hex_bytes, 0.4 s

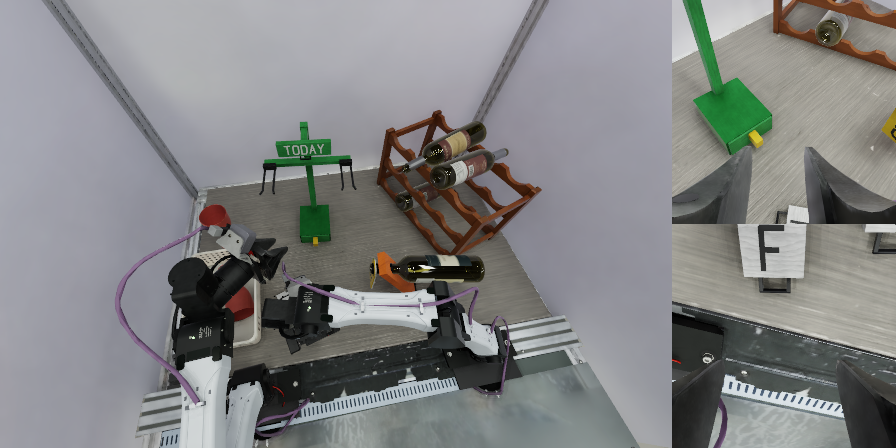R -65 722 114, -13 98 13, 91 7 41, 74. L -139 520 277, 57 8 82, 82 -1 -57, 32. Camera 824, 0 84 54, 100 1 0

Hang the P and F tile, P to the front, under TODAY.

88975C8CC7F98167D729C8007FA8008107FC808A36
